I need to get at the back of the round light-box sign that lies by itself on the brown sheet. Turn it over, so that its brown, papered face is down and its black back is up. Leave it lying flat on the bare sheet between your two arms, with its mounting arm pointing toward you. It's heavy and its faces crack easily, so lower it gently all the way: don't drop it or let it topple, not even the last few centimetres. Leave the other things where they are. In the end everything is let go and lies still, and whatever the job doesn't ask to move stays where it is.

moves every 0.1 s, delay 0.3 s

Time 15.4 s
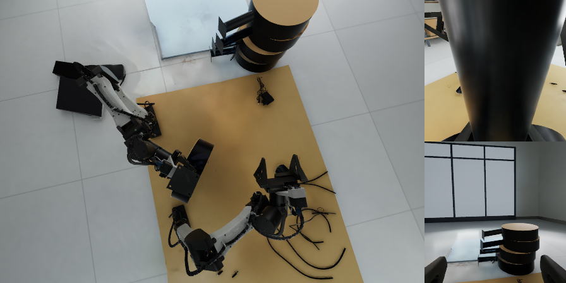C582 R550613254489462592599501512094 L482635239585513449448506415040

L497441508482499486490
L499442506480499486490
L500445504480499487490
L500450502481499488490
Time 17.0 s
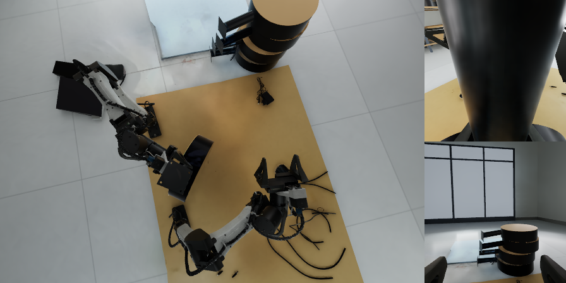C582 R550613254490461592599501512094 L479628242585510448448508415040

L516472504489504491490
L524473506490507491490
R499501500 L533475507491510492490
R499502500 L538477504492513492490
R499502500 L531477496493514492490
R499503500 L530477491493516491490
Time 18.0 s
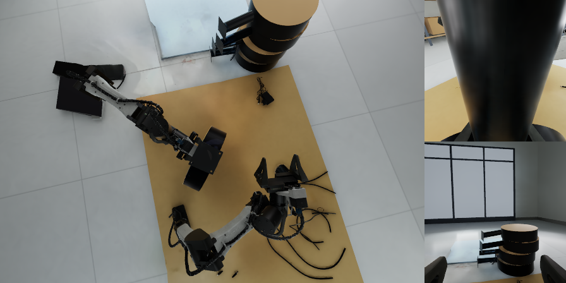C582 R550613254490461592599501512094 L497631254583514446446503416040

R497509499 L530470495494517488490
R496510498 L532473496495517488490
R495509498 L532476496496518488490
R495508497 L528479495496518489490
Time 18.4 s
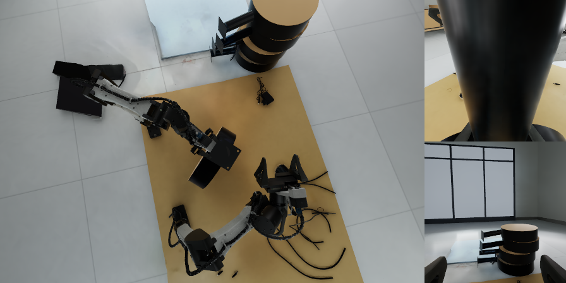C582 R550613254490461592599502512094 L508633257577516438438499422040

R494507497 L530483497496518490490
R493507497 L531486499497519491490
R493506497 L527488498497518492490
R493505497 L529489500497518492490
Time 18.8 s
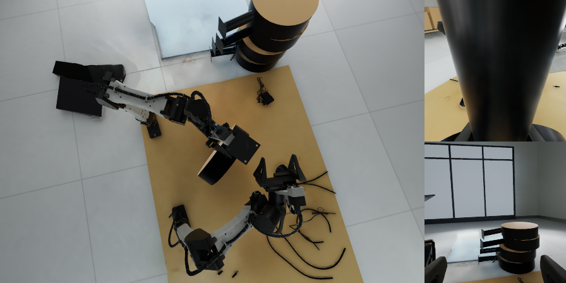C582 R550615254490462592599503512094 L520631260572514432432498427040

R492505496 L530492501498518493490
R492505496 L526494499498518495490
R492505496 L525499501498517496490
R491503495501501497500 L521504501499517498490
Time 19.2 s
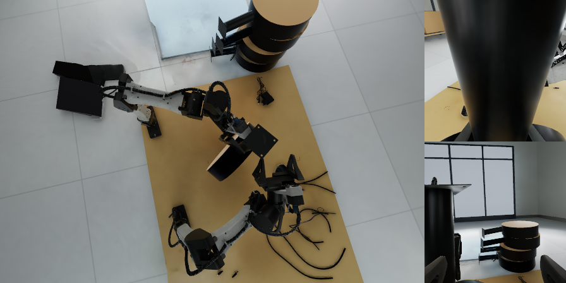C582 R550617254490462592599504512094 L533629264566511426426498433040

R491502495501501497500 L515507499499516500490
R490503495501501497500 L511513498499514501490
R489501495501501496500 L508518497499513502490
R489498495502501495500 L504517496499512503490
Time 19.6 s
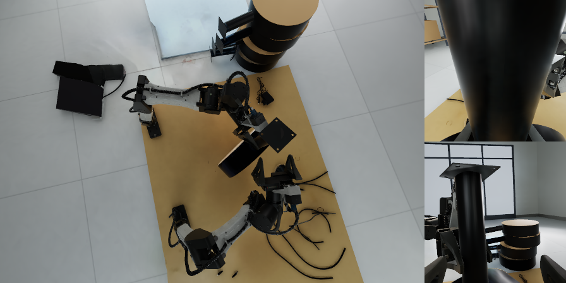C582 R550620254491462592599505512094 L544626267560507420420501440040

R488497494502501495500 L501520495499510503490
R487496493502500494500 L498521495499509503490
R488497494502501495500 L496518496499508502490
R488495494502501495500 L496520496499508502490
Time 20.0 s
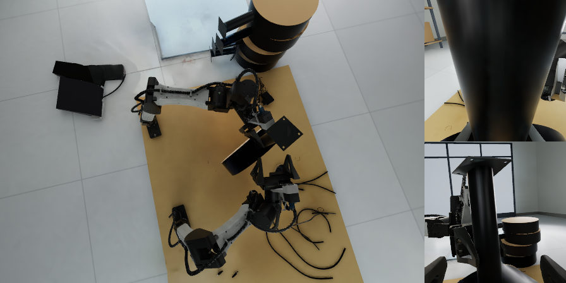C582 R550622255491463593599506512094 L548628268556506417417501444040

R488496494502500495500 L497524497499507502490
R488495494502500495500 L498527497499506502490
R488494494502500495500 L498527498499506502490
R489495494501501496500 L497525498500506502490
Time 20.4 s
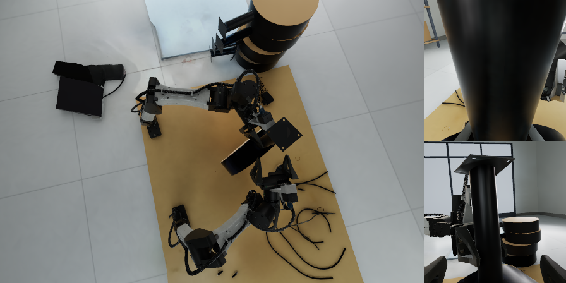C582 R549624254491463593599506512094 L548629267554506416416501446040

R490496494501501496500 L497521498499506502490
R489495494501500496500 L497518498499506501490
R489490494502500495500 L497518498499506501490
R490488494502500495500 L496518498499506501490
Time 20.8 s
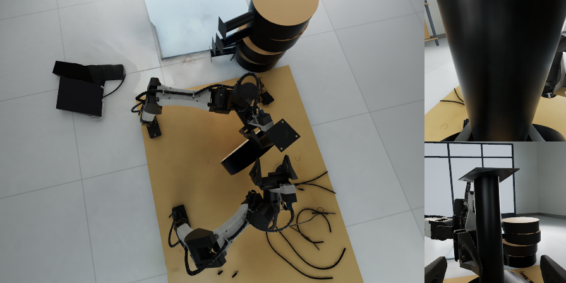C582 R549624254491463592599506512094 L548632267554507416416500446040

R492490496502500496500 L496519498499506502490
R496495498 L496519498499506502490
R500502500 L496515498500505502490
R503505501 L497508497499505500490
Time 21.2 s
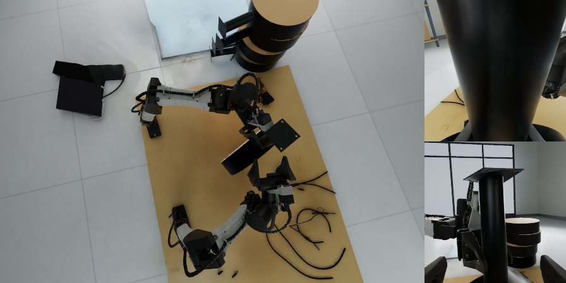C582 R547623253490462592599503512094 L548633267554506416416501446040

R503505501 L498504497500503500490
R503504501 L500504498
R503504501 L501504498
R503504501 L502504499
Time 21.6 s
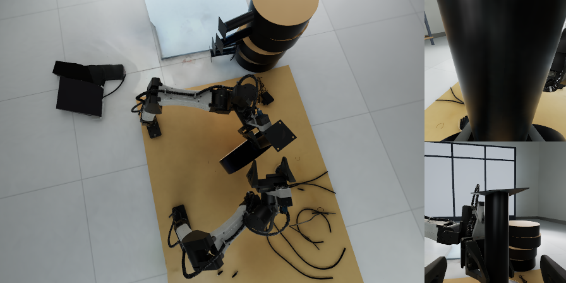C582 R545621253489461592599500512094 L547636267551507414414499449040

R502504501 L502504499
R502504501 L502504499
R503504501 L502504499
R502503501 L502503499
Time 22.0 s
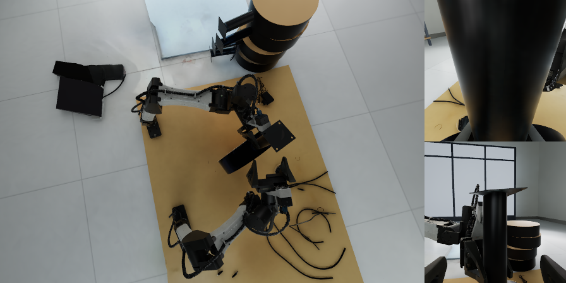C582 R545621253489461592599500512094 L547636267549506413413499450040

R502503501 L503503500
R502503501 L503503500
R502503501 L503503500
R502503501 L503503500
R502503501 L503503501
R502503501 L503503501
R502503501 L502503500
R502503501 L502503500
R502503501 L502503500
R502503501 L502503501
R502503502498500501500 L501503501
R501503503497500500500 L501502500
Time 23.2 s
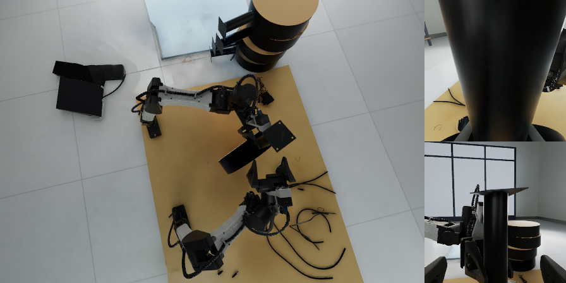C582 R546621253489461592599500512094 L547636267549506413413499450040

R500501507493499500492 L501503500
R498499512491498499492 L501503500
R495493523490497498471 L501504500
R490483530491497495475 L500504500
R487479528494497494487 L500504500
R489481524496498495500 L500504501
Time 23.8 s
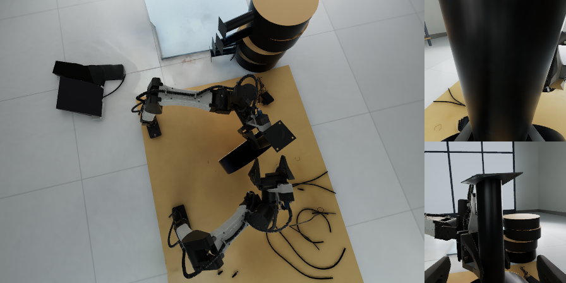C582 R548625255490468594599506512081 L547636267549506413413499450040

R492483518498500496500 L500505501
R493481515500500495500 L500505501
R494481514501501495500 L500505500
R495481512502501495500 L500505500
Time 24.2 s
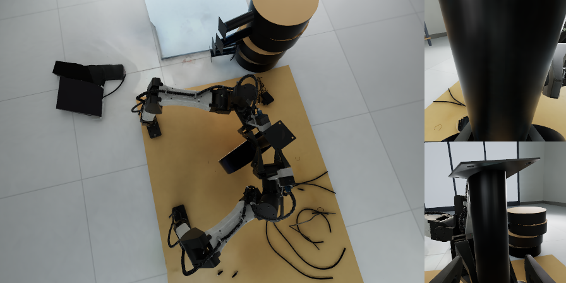C582 R546624264487475596599507515063 L547636267549506413413499450040

R498484510502502496500 L500505500
R499486509502502497500 L500505501
R500487510503502497500 L500505501
R500486510503502497500 L500505501
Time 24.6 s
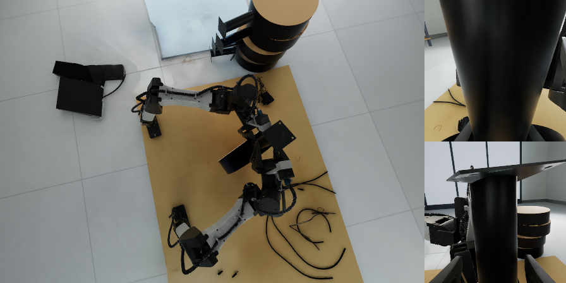C582 R544622268485477596598505517063 L547636267549505413413499450040

R499485509503502496500 L500505500
R499485505503502496500 L500505500
R499485502503502496500 L500505500
R499485501503502496500 L500505501
